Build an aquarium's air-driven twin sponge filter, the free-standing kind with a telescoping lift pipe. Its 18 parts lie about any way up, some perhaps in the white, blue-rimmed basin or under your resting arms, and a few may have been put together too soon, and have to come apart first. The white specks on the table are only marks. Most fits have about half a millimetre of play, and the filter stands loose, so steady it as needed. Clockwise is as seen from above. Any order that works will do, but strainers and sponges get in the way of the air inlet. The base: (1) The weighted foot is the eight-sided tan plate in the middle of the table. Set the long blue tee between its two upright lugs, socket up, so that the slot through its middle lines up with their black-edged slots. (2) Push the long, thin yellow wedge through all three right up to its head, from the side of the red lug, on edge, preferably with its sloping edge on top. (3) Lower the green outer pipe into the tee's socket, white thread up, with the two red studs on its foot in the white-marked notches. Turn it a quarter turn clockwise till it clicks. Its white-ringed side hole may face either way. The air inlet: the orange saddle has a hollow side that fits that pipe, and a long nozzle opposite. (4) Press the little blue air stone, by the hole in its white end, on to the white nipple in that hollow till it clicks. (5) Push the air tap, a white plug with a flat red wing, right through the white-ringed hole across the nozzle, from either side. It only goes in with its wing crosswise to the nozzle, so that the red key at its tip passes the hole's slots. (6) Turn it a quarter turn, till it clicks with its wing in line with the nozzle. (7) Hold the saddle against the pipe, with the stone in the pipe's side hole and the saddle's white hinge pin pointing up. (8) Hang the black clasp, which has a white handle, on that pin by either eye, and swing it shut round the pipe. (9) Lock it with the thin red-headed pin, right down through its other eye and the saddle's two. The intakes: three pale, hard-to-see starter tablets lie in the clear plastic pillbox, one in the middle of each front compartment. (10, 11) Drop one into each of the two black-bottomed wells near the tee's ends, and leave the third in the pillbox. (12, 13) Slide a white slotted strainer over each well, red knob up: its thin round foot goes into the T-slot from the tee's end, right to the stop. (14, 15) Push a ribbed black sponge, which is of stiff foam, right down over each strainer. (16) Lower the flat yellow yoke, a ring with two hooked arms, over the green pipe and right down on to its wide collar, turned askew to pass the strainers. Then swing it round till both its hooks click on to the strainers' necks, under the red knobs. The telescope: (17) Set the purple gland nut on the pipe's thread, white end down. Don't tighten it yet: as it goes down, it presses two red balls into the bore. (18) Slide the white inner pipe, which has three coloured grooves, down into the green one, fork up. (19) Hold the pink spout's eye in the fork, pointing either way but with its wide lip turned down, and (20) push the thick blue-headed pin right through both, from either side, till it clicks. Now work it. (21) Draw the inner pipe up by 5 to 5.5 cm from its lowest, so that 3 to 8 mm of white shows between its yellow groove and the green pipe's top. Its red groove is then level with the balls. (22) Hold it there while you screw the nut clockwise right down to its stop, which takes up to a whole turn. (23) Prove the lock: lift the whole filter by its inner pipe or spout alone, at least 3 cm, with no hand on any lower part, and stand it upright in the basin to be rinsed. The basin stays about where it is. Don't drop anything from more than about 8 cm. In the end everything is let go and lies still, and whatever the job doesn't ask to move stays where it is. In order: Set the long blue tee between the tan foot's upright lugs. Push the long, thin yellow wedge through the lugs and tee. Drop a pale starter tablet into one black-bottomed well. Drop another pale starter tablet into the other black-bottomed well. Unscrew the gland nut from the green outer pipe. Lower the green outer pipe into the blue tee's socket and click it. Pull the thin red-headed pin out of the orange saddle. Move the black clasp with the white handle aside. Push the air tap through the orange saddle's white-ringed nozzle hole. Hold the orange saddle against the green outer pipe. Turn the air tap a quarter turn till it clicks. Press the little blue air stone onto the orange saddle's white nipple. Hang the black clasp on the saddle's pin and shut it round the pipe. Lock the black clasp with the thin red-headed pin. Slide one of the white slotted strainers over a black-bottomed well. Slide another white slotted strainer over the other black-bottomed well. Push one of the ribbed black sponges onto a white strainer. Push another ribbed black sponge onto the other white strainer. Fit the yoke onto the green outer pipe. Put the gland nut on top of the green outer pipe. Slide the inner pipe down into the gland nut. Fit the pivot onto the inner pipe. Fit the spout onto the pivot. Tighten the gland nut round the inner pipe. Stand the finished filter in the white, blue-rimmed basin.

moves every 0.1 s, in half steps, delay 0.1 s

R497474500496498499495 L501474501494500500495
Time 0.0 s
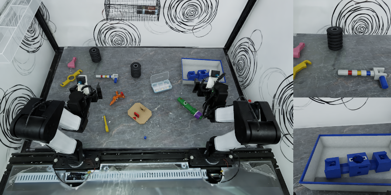C558 R580680395497524597600506502094 L430682386496517598600500504093

R494450500493498499495 L501446501492502500495
R488404505486496498488 L506402508483504501487
R482376511480494498491 L511388512469506502490
R475384507462492498485 L518410510445510504485
R464414498445490496490 L519444506427510504490
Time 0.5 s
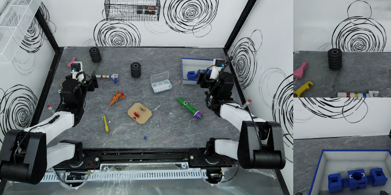C558 R579657399496524597600506502076 L431653390497514599600499503075

R458448490430488494485 L523478499415512505485
R457466483427488491490 L524490494415512505490
R458482481426488490485 L525498490417512503486
R459488477427488488491 L525494487421512501491
R460490475431488487495 L526494486425512500495
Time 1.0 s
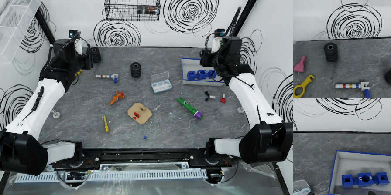C558 R569639403489554583599505510052 L434638397501551586600502498051

R462490474434488487500 L526492483428510500500
R470504470445490486500 L522508479438508501500
R480516469454494488500 L517522472449506500500
R488524465463496488500 L511530467457506499500
R487514475468496490500 L511520475463504499500
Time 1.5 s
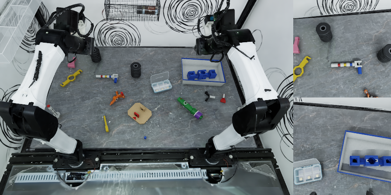C558 R563636402488576564599503515052 L437636398504575566600501493051

R485504484474494490500 L513508485470504500500
R488500486481496494500 L512504489477504498500
R494502486487496494500 L509508484483504498500
R501504484491498495500 L506508484489502498500
R500500492 L505504488493502499500
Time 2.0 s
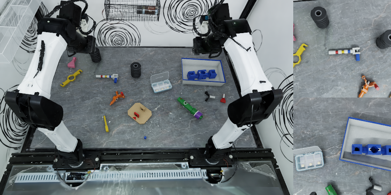C558 R561637401490583555599502516052 L439636397504583556600501492051

R498498496 L505500494
R497496497 L505498497
R499496499 L506498500
L503502500
L503502500
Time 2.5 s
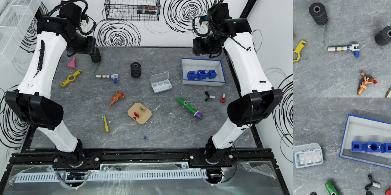C558 R561636400490584554599500517052 L439636396505584555600500491051

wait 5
R499500477499500501500 L499502477
R502502453497498500500 L499504453496500499500
R503506425494498500500 L500506425
R506502401494498500500 L499494405497502500500
R506494403 L499490405
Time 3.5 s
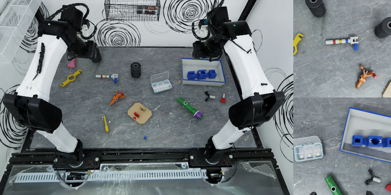C558 R561638393490586551598500519052 L440639388506586551599499490051

R506496403497500500500 L496492405497502500500
R508504405494500500500 L496502405
R508512410492502500500 L495508412493500502500
R511512407492502500500 L495510407493498502500
R511512407492504500500 L492506410495498503500
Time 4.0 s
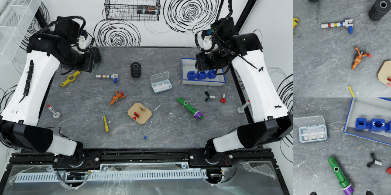C558 R561637376489586550598500521052 L441638372508586550599498487051

R509512412492504500500 L491508411495498503500
R508510434494504500500 L489506437496496504500
R510512444494504500500 L489508447496496504500
R509514451493504499500 L488512454496496504500
R509514451493504499500 L488512454496496504500
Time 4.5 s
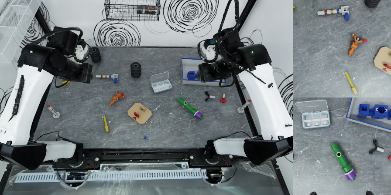C558 R562638364489587548598500522052 L442638360509588548599497486051

R507512453494504500500 L486508455496496504500
R509512460494506500500 L488504462
R508512464494506500500 L487508467497496506500
R507510468496504499500 L488510468497498506500
R507512468 L487508470
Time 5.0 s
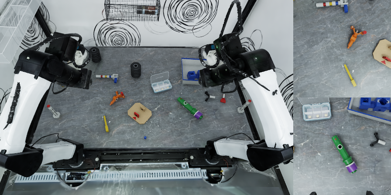C558 R562638359489588547597500522052 L442639355509588546599497486051

R510510468 L489506471
R508510473497506500500 L487506475
R509510478497506500500 L488506481
R506510484496504502500 L487506488499496504500
R508512488 L487506491
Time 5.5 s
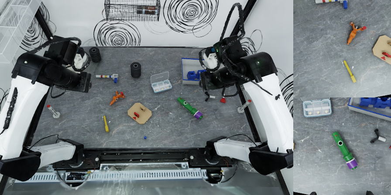C558 R562638356490588546597500522052 L442639351509588546599498486051

R507510490 L488506492
R505510488 L488506492
R504506490 L490504493
R501504493 L491502495
L496500496
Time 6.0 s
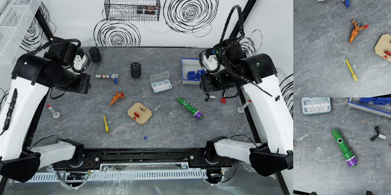C558 R562639355490588546598500522052 L441639350507589546599499487051

hold
hold
hold
hold
R506508524500510500500 L519516509507494495500
R511518545500522503500 L536532514515488492500
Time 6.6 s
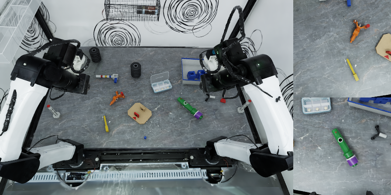C558 R563639354490589545598500521052 L441640350506589546599499488051

R513528560497530503500 L555548514518484483491
R511532569497532503500 L560546517521478476491
R512530570499532504500 L562542521523472472495
R510520555503526503500 L548524524521476476500
R511520553501526501500 L549524523518476474495
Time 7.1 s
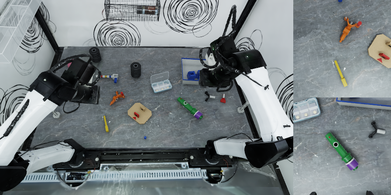C558 R565646364496591541600504502052 L451654347510586550599493493043

R511522553501528501500 L553528518518476471495
R516528560500532500500 L563542511515476468500
R516524552500528500500 L553528510513480474500
R516522552500528500500 L555526514514478470495
R517524553499530499500 L557530514514478467495
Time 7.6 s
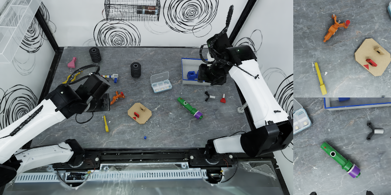C558 R567651371501592539599505485052 L460663347515582555598480503036

R517528559499534499500 L567544506512478463500
R514520550500528497500 L556528510510482468500
R514514553504528498500 L559524512511480464500
R516512557505530497500 L564526512511480461500
R519516566505536497500 L573544506508480459500
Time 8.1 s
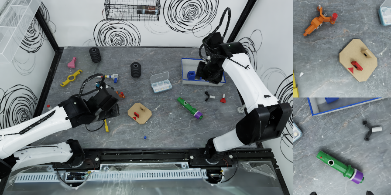C558 R569658378507594533595504468052 L470674345523578558593464511034

R516510554505528497500 L558528507505486467500
R517512553505528497505 L559524510505484464500
R519510554505530497505 L566526508505484461500
R519516563504534496500 L572544500503484460500
R517514553503528494500 L558532501502486467500
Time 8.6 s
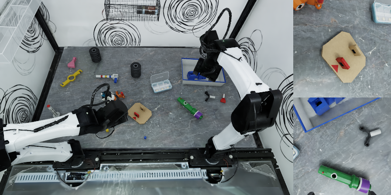C558 R572664386512595529587504451057 L480686343531574559585450517034

R517518553503530494500 L554530503501486469500
R520518556503534494500 L552534501500486467500
R522520560503536494500 L548548497496488472500
R526532567501544493500 L545552495496488475500
R528538571501550493500 L548542497497488473500
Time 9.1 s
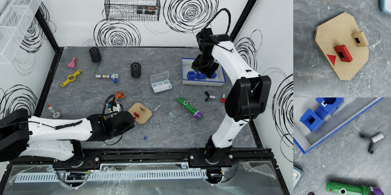C558 R574670395518595524576502435057 L486699340536573558578442526034

R531542576501556490500 L548534497499490475500
R534546573499558489500 L543528501497490476500
R535548569499558489500 L533508505502492480500
R535546563498558487500 L524496506503494484500
R529530539497544489500 L517490505504498490500
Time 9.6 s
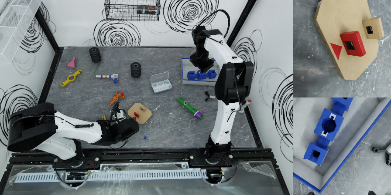C558 R577679411526595517550502413057 L492705339540572557570436531034

R526526531498540487500 L512494505503498494500
R524524521497536489500 L507498504
R524524527498534487500 L504498504
R524526519495528488500 L503498503
R525528509494524486500
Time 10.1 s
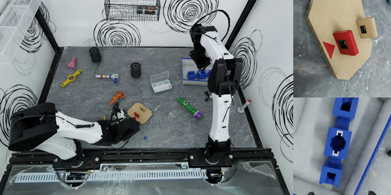C558 R579683419531594513531503405057 L493705339541570558568434531034

R520522505495522488500
R520518505495520488500
R519518506495518488500
R520520505494516489500
R520522502494516489500
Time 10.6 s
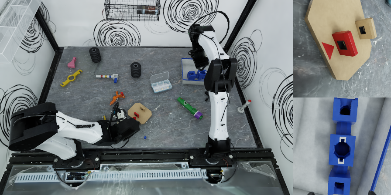C558 R580686422534594510518504402057 L493704340541570559568434531034

R521522500492514488500
R518518498492510488500
R517514493492506488500
R515510489491504489500
R515508489492502490500
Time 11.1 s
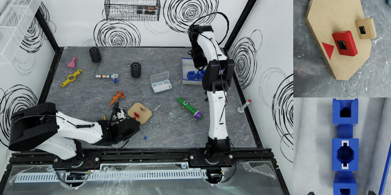C558 R581688423535593508512504401057 L493704340541570559568434531034

R514508491492500490500
R514510491492500490500
R512512492492500490500
R508510494494500495500
R505504497
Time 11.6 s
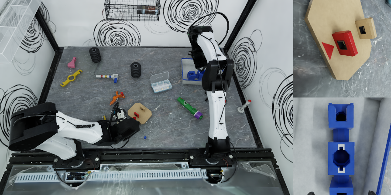C558 R582690422538592505512500401057 L493704340541570559568434531034

R503496500
R501494501
R500494503
R499494501
R499496501
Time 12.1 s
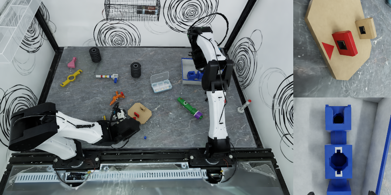C558 R583689422539592505512500401057 L493704340541570559568434531034

hold
hold
R509520502
R517538505
R520542507
R519530515506500500500
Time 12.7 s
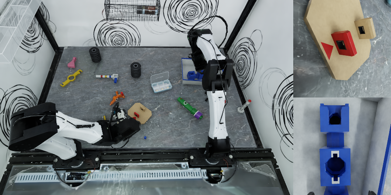C558 R585696421539592500511496401057 L493704340541570559568434531034

R514518520510498501500
R508518515508498500500
R508516512506498500500
R508508512508498500500
R508506512508498500500
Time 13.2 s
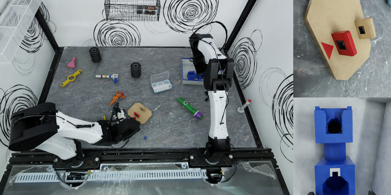C558 R587701422539592502510498401057 L493704340541570559568434531034

R509508508
R506500511507498501500
R506498511507498501500
R503494508506498500500
R500492506
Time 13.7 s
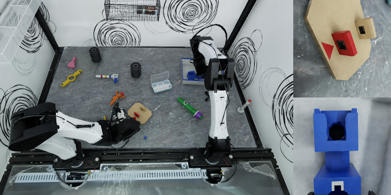C558 R589705423539592503510498401057 L493704340541570559568434531034

R499490504
R499490504
R499490504
R499488504
R500488503
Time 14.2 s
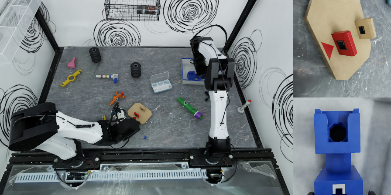C558 R589705423539592503510499401057 L493704340541570559568434531034

R500488503
R499488501
R500490503
R499494501
hold
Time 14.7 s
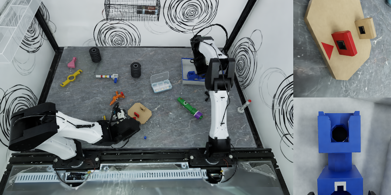C558 R589703424539592505511500401057 L493704340541570559568434531034

hold
hold
R500500500500500500472
R500500500500500500472
R500500500500500500484
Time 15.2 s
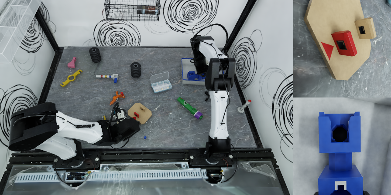C558 R589703423539592505511500401040 L493704340541570559568434531034

R500502500500500500489
R500502500500500500489
R500502500500500500489
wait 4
R501482490494500500490
R500464482492500500490
R500432482492500500490
R499408486
R493404496499494501490
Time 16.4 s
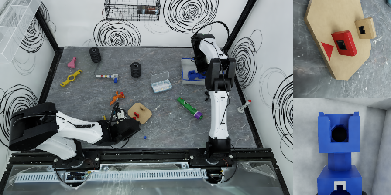C558 R589698423539592503511499401040 L493704340541570559568434531034

R487420499500490503490
R472456489497474503490
R458484484496462504490
R437494468495450506490
R421476475502444510490
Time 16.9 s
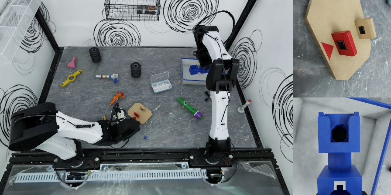C558 R587688419538592506524496403040 L493704340541570559568434531034

R414464476509442511490
R414464476509442511490
R415476472506442511490
R413486471505442510490
R434490487505458510490
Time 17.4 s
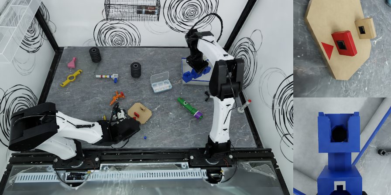C558 R572684409530594516556496417040 L493704340541570559568434531034

R433490485506458508490
R430488483506456508490
R441488482505464507490
R429484477503460508490
R425486476506456508490
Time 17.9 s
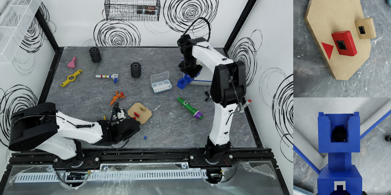C558 R562684404524595521575496433040 L493704340541570559568434531034

R441490479505464507490
R432488474505460510490
R425488476505458510490
R438490479505466510490
R426490474505460510490
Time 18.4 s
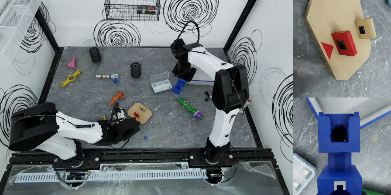C558 R551685396517595525589496454040 L493704340541570559568434531034

R423492472505456510490
R436492478505464510490
R426490474505460510490
R422490473506458511490
R434492478506466508490
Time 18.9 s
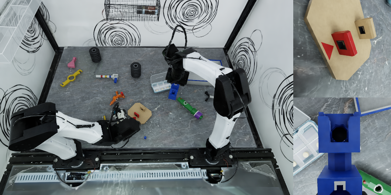C558 R541685389510595528597497475040 L493704340541570559568434531034

R423492472505460510490
R419492470506456511490
R435492477506464511490
R426492471506460511490
R421490472506458511490
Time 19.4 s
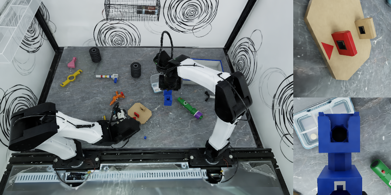C558 R531686382503595530600498499040 L493704340541570559568434531034

R431490478506466511490
R423492472505460512490
R420492469505456512490
R410494460508448512490
R400494453506444514490
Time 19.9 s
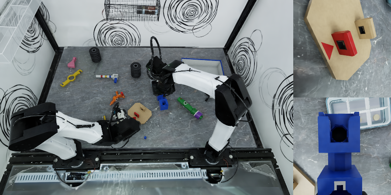C558 R519687375495595531597498524040 L493704340541570559568434531034

R400496453508442515490
R403494459508442515490
R406496461508444515490
R413494465508446515490
R428496476506458514490
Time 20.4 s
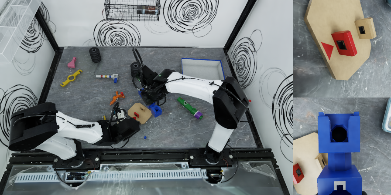C558 R505688366483594529583498555040 L493704340541570559568434531034

R438500479505462512490
R444502482506464511490
R445504483503464511490
R450504484503468511490
R456508490501476511490
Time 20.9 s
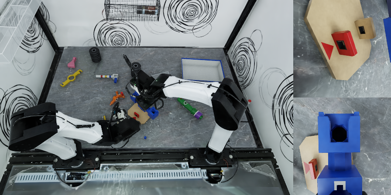C558 R500689362476593527571497571040 L493704340541570559568434531034

R463514494501482511490
R466518493499486510490
R467518495499488510490
R466518496499488510490
R464514498499490510490
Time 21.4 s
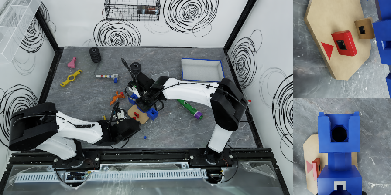C558 R499692361475593527566496575040 L493704340541570559568434531034

R466510496498492509490
R466508496498492509490
R467510498498494509490
R467510498498494509490
R469510499498494509490
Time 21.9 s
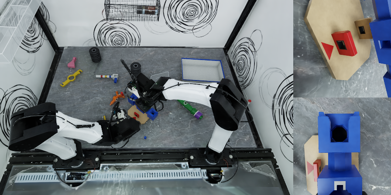C558 R498692361474592527565496575040 L493704340541570559568434531034

R473508497496496507490
R480500498497496506490
R487494502
R492490503
R493490505
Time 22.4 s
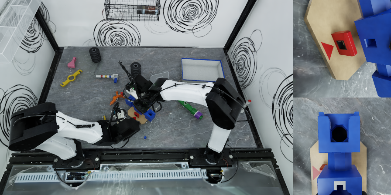C558 R496694360471592525564499577040 L493704340541570559568434531034

R496492504
R497494503
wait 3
R503502500
R503506500
R503510497
R503514497
R503518497
R504522496
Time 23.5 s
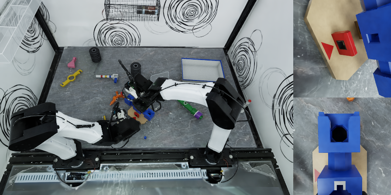C558 R494693361469592526564500577040 L493704340541570559568434531034

R505528494
R508532494
R510536492
R510536492
R510536492
